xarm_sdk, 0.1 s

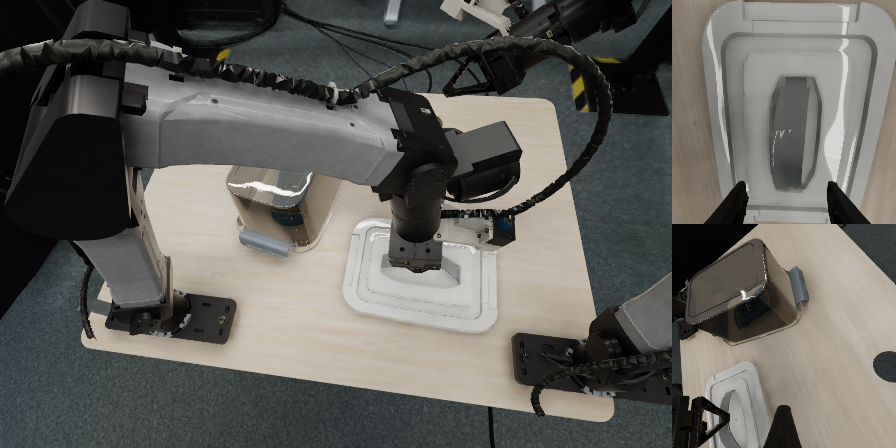R 330 -89 193, -2 71 -70, 85 -36 -39, 0. L 128 -65 74, 1 -17 -98, -100 3 -1, 57. Camera -81 1 556, 44 12 -89, 13 -99 -6
right.set_servo_cartesian([330.3, -89.1, 192.9, -151.0, -36.9, 48.8])
right.set_gripper_position(0)
left.set_servo_cartesian([128.1, -65.2, 74.4, -179.3, -10.0, -91.8])
left.set_gripper_position(522)

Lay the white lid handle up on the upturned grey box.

left.set_servo_cartesian([129.2, -75.7, 55.1, -180.1, -10.8, -92.6])
left.set_gripper_position(523)
